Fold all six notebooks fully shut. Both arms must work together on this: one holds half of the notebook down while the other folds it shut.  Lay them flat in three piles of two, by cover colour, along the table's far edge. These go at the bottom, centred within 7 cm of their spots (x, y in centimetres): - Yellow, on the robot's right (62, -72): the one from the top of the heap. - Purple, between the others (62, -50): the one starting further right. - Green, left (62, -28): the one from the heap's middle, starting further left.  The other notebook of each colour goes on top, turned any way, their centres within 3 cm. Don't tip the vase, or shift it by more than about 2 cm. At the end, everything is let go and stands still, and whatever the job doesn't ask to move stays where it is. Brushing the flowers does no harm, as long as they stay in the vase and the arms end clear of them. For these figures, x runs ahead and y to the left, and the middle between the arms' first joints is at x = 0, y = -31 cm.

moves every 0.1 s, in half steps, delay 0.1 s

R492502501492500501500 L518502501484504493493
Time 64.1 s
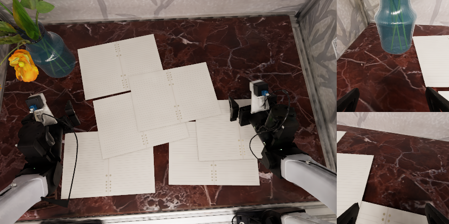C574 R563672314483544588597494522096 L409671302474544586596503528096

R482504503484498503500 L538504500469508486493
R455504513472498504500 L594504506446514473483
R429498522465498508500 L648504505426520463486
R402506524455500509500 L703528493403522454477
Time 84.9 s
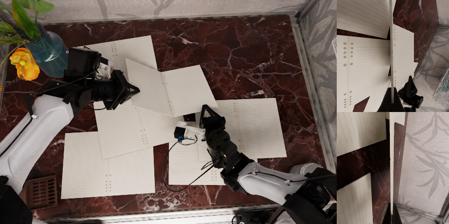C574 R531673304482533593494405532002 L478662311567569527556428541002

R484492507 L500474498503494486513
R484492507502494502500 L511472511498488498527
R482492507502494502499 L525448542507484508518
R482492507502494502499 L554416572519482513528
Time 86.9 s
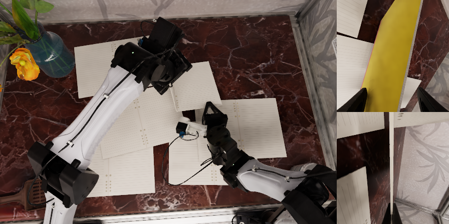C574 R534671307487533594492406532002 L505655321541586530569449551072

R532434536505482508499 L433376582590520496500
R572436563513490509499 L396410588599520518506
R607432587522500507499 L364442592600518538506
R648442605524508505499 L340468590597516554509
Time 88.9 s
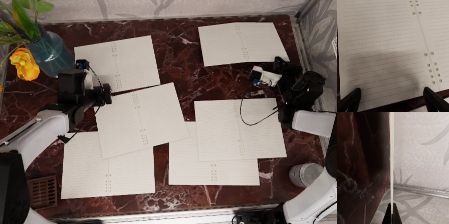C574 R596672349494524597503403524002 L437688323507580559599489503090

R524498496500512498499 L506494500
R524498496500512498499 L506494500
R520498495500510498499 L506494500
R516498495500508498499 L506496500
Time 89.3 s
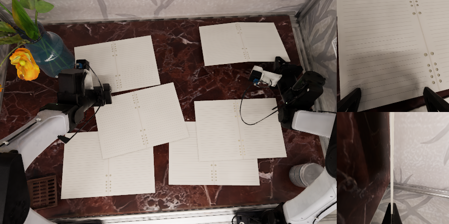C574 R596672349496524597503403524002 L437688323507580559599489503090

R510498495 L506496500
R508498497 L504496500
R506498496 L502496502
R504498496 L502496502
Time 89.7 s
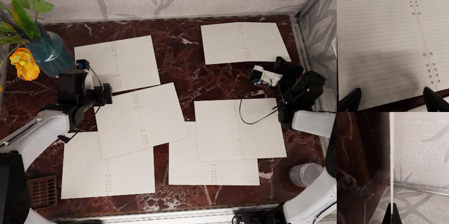C574 R597672349498524597503403524002 L437688323507580559599488504090

R502498496 L502496502
R502496498 L502496502
R500492500 L502496502
R500492500 L500496502
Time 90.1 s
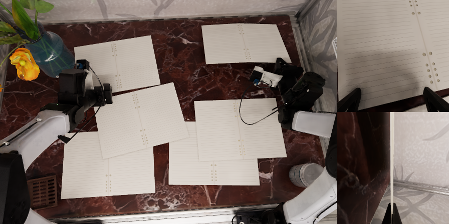C574 R598673348498525597503403525002 L437688323508581559599488504090

R498492500 L500496502
R500494500 L500496504
L500498504
L500498504
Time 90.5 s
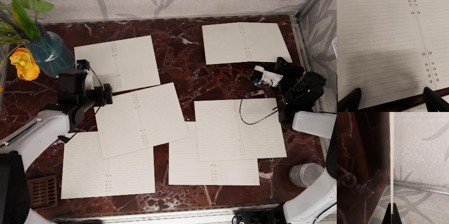C574 R598672348498524597503403524002 L438688323508581559599488503090

L500498504
L500498504
L498474496500500500500
L497452486496500500500
L494438494502500502500
L487428515512498505500
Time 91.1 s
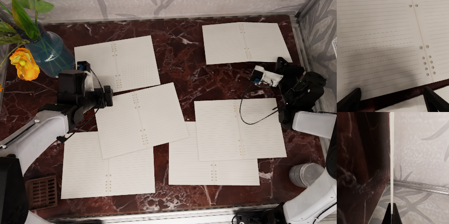C574 R598672348498524597503403524002 L439688318511585552599486503090

L471416554532496506500
L457406579548494507500
L438422598554494507500
L417440609558492508500
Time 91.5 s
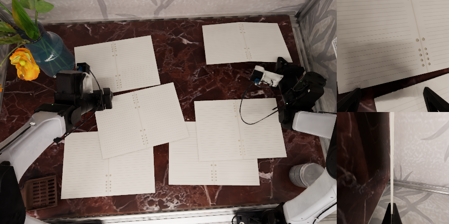C574 R598672348498524597503403524002 L438685319512583554599484502090

L418474593550490509500
L429512572537492510500
L453522545523494511500
L466508536519496511500
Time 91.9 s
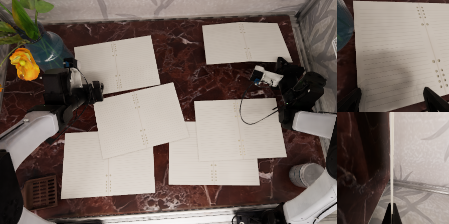C574 R598672348499524597503403524002 L430688326511576564598482504090

L468504528515494511500
L469508522511494511500
L469512520509494511500
L469514516509494511500
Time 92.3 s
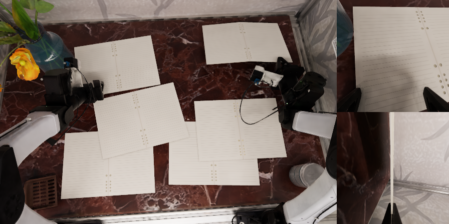C574 R598672348499524597503403524002 L430688328511574566598482503090

L467518514507492510500
L469518512505492510500
L477518515503488512500
L485516515501486512500
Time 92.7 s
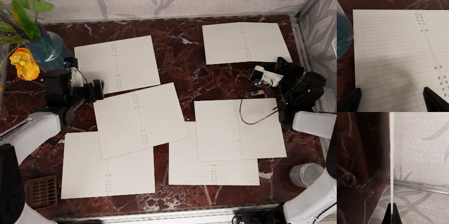C574 R598672348499524597503403524002 L430688328511573568598483502090

L495516516501486512500
L503516516499486510500
R498500500 L515516515499488508500
R496498500498498500499 L523516513498492506500
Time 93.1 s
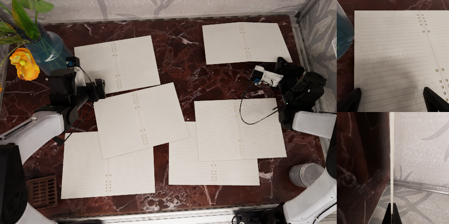C574 R598672348499524597503403524002 L432688329507573568599486506090

R488486497 L523516511498492506500
R480474493 L523516511498492506500
R471470484496500498499 L523516511500492506500
R467476478 L523516513500492504500
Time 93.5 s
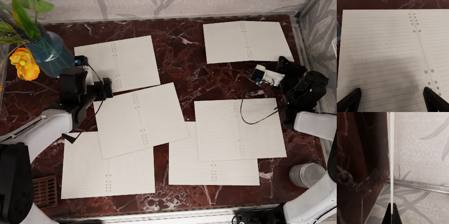C574 R598668347500523597502403523002 L438688330506574568599487506090

R448488465492500499499 L525514514500494504500
R437496454490500501499 L527514514
R424502439490500503499 L519510511500498504500
R416500431492500503499 L507508510500500504500
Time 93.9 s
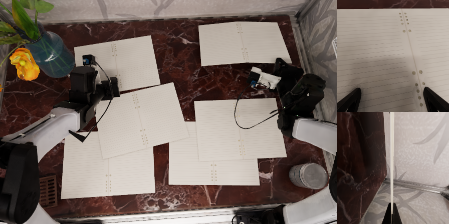C574 R589664340500525597500403525002 L444688331506574567599487506090

R407502424492502503499 L484490507502502502500
R403504420492502503499 L466472504
R401506418492502503499 L470452496498502498495
R403510416492502503499 L477430487496498494495
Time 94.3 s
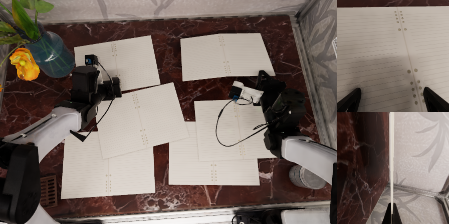C574 R571662327495527596498404527002 L444688329509576564599485504088

R407514420492502503499 L493412478496494476492
R410518426494502504499 L509394477497488456495
R422522437496500504499 L524386463492482435489
R429524445496500504499 L535388446485478421491
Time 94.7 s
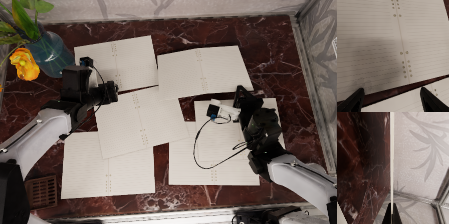C574 R553663314490529595496404528002 L447680320523580555594467508077

R443528458496500504499 L551398427475478412485
R448528469498498506499 L564410414468480408489
R465532480498498504499 L575424419467484416485
R477540487496498504499 L581436427469486422490
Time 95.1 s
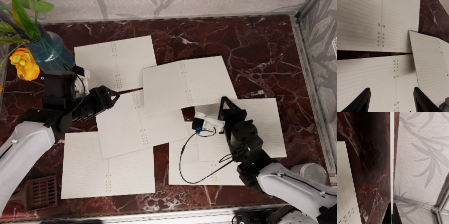C574 R544666308486530594495405530002 L458670303553573542570434528058

R489536491 L575456457478488440488
R492530494494500502499 L569472480489490453493
R494522496494498500499 L556498508502492476495
R496520498494496498499 L543518521510494493500
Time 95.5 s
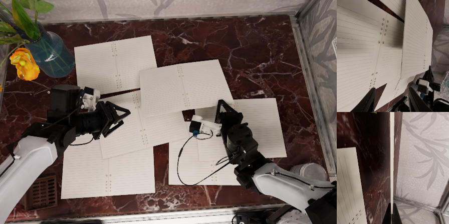C574 R543669307486531594495405530002 L471671290570565529550426546046

R496522498494496498499 L522508537518496501500
R492522498494494498499 L505498544520494503500
R492520498494496498499 L491484550524492504500
R492520498494496498499 L489480551526492504500
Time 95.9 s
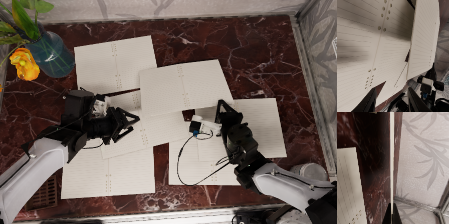C574 R543669307486531594495405530002 L475674288572565526549427548045

R492520498494496498499 L489480549526492506500
R492520498494496498499 L489482547524492505500
R494520498496496498499 L489484541522494505500
R494514498 L492486534518496503500
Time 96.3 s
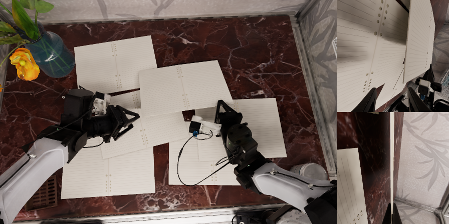C574 R543671307485532593494405532002 L475673291570564530549425545045

R496506500 L492488528514496503500
L495490518510498501500
L499492510
L500494504
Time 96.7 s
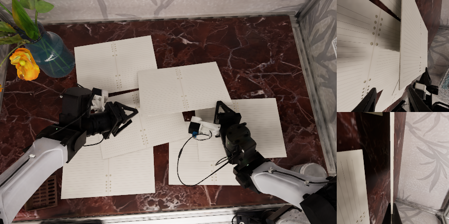C574 R543671307484533593494405532002 L474672294569563535549423542045

hold
hold
hold
L510500505494514502500
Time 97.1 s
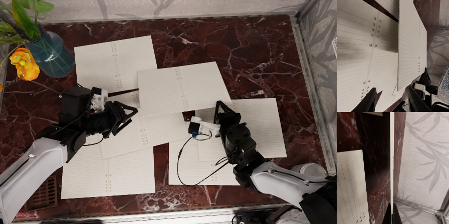C574 R543671307484532593494405532002 L474672295569563535549423541045

L515504509488528501500
L533506542492516501500
L546514559496498500500
L562522536492494499500
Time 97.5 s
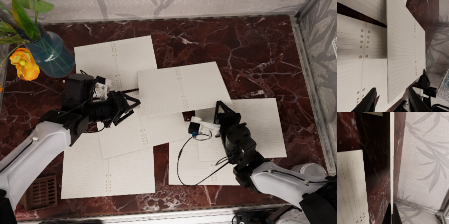C574 R543671307484532593494405532002 L476672304570564532552424538045

L571522520490496501500
L560516496484500503500
L545510481480500505500
L527486480478500505500
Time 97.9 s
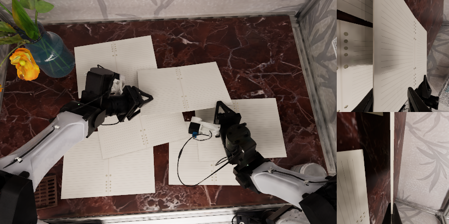C574 R543671307484533593494405532002 L486674306569566529554426540045

L517466483478500505500
L518452503482498505500
L523448515486496503500
L527458522490490505500
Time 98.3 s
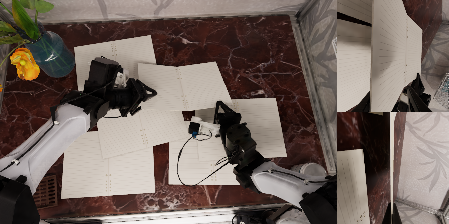C574 R543671307484533593494405532002 L489664309569567527555427541045

L527472522492484507500
L537480520489480511505
L547478525489476513505
L570468534493478512519
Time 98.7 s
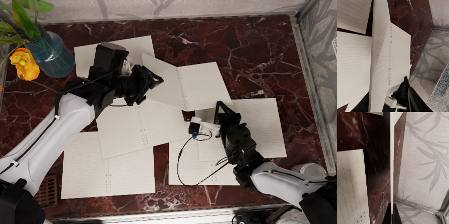C574 R543671307484533593494405532002 L495656316565569533554428543049

L584464537497478510516
L596470540501478508515
L602480540506478504507
L606498535510480503500
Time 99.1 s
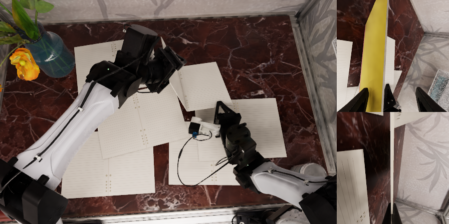C574 R543671307484533593494405532002 L512646324562567541553426541072

L608510531512482499500
L601526520510484499500
L593532514510486497500
L568556494502490504500
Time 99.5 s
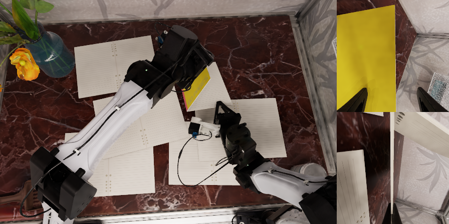C574 R543671307484533593494405532002 L529649327560564548551423538072

L547576479491492509500
L513526491490496507500
L486468507492498503500
R498498500498500500499 L467414510500502494500
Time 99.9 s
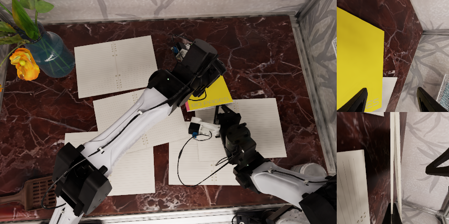C574 R543672307484533593494406532002 L535654325558567546554426540072

R498500498 L454396503507506488500
R502476506500498500499 L430424494508508493500
R507452514502498500499 L419430489512510495500
R520440527504496502499 L398442494522512505500
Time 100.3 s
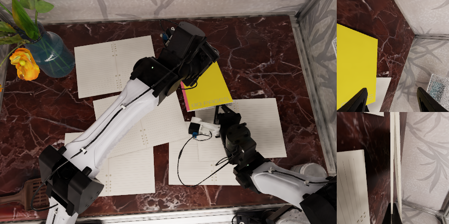C574 R543670307483534593493406533002 L525644328560564548552423538072

R534436540508496502499 L382454503529512512500
R555454556508496501499 L355480505536512526500
R566472562506496498499 L339498508540512537500
R583470577510498499499 L323514513545512549507
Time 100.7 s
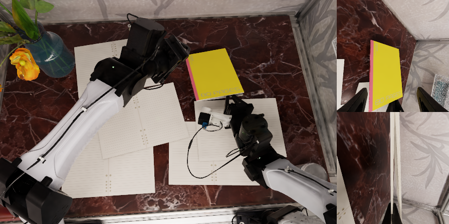C574 R553663315486529595497404529002 L501644329554565554561426528072

R593466588514498499499 L312522520549512557507
R606472597516500499499 L310534520548512565507
R614474599518500497499 L308540520546512569500
R614484597518502497499 L318550519540514571506
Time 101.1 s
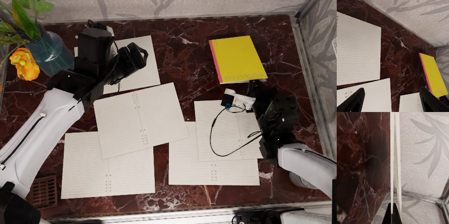C574 R574663329493528596499404528002 L468653332536568563581443515081

R612490593516504497499 L327554517536514570500
R599496582516504497499 L347564514528512568506
R589500576514504497499 L363572509520512563500
R572502561514504497499 L389566507515510553500
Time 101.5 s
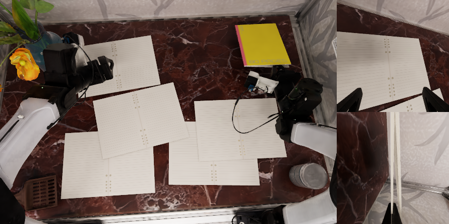C574 R594666342501524597501403524002 L440666334517570569595471506089

R559504550514506497499 L406566504509508545500
R536520528506504498499 L438570492500504528500
R519538513498500500499 L465570482495500514500
R508526506 L489548485496500506500
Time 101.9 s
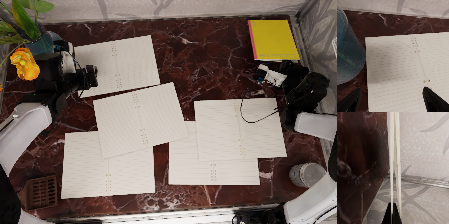C574 R602672347505524597502403524002 L427675333507571570599487504089

R504508506 L499530490
R503490508506498498499 L498516494
R501484508506498498499 L498512494
R501484508506498498499 L499514492
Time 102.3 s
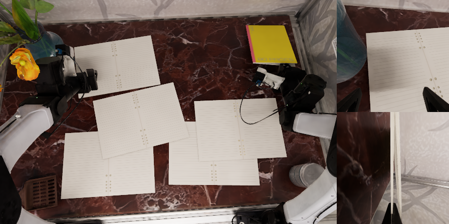C574 R602675347505526596503404526002 L427677333507571570599487503089

R501486508506498498499 L499514492
R501486508506498498499 L498512494
R504490506 L500508498
R502496502 L500504498
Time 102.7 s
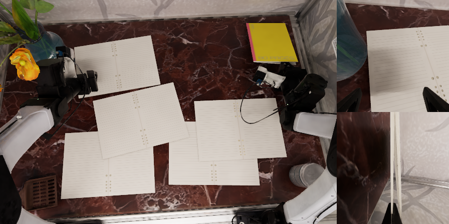C574 R602673348504524597503403523002 L427678332506571570599488504089

hold
R498506500
R500506500
R500504500
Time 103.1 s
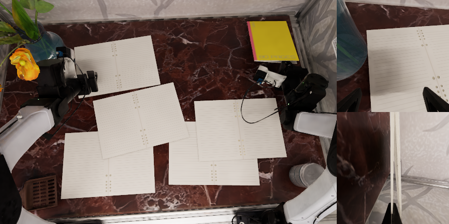C574 R602673348504523597502403523002 L427678332506572570599488504089

hold
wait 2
R498504500508500501499
R496508498514498501499
R494536494506498500499
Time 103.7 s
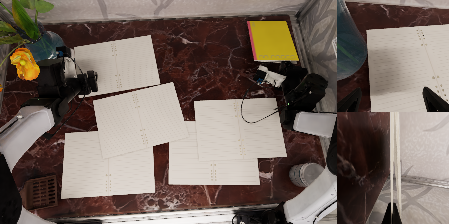C574 R602674348504521598502402521002 L427678332506572570599488504089

R495558488496500502499
R497562480474502502514
R500562474456504501506
R498568470442504500505
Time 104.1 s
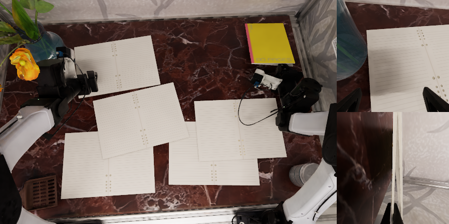C574 R602681347503526597502403526010 L427678332506572570599488504089

R496554470440504500500
R496532468444502500512
R492524461444502500511
R492518443448500501512
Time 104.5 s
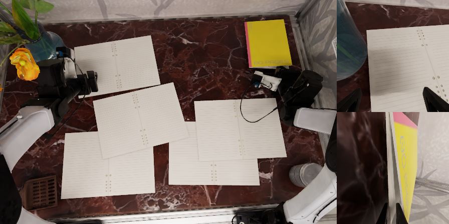C574 R603685346504547588503412547018 L427678332506572570599488504089

R492512429452500501507
R494500409458504505509
R494492397463508508506
R470492406467518522508
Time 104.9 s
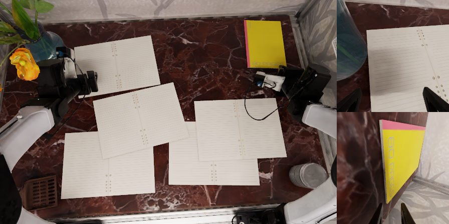C574 R602679340503557582503418557029 L427678332506572570599488504089

R449498419470528536505
R420506439467540552510
R395512445464546564508
R367522452457556571513
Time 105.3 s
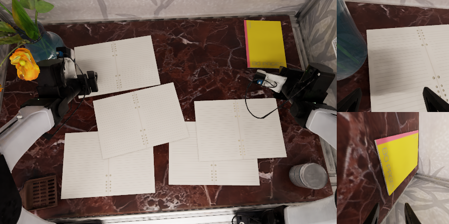C574 R591675335501563578525424561041 L427679332506572569599488504089

R352520463455566575510
R325512475455572575516 L498512498
R309514480451574575511 L496524496500498500500
R299532485445574573516 L494538496
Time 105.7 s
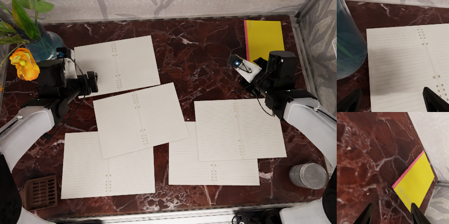C574 R560669338491569572563448558060 L427680331506573568599488504089

R297548485440574568511 L492544501502496498500
R304556488436570560516 L492538505
R314558490437566552511 L491526509
R338558488441556542513 L491512511506498498500
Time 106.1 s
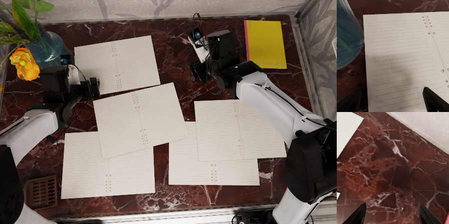C574 R519670345479576561588487546080 L427687329506574567599488505089

R357562485444546535508 L491506513506498498500
R393564487452536525508 L493510512
R414566493463528518505 L493514510
R460566495474518504500 L494514508
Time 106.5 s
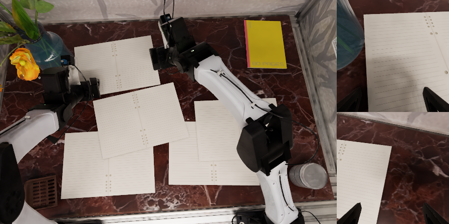C574 R494672351471578555594512532091 L426688330506573568599488505089

R492566505486510495500 L494510508
R514556495487506489500 L494506508
R517546485487504489500 L494506508
R515534481489504491500 L494506506
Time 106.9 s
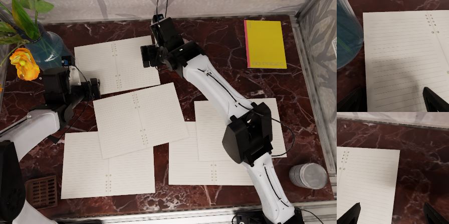C574 R490677354470578555594515530091 L426688330506573568599488505089

R515532481489504491500 L494506506
R515532481489504491500 L496506504
R515532481489502491500 L498504504
R515530481489502491500
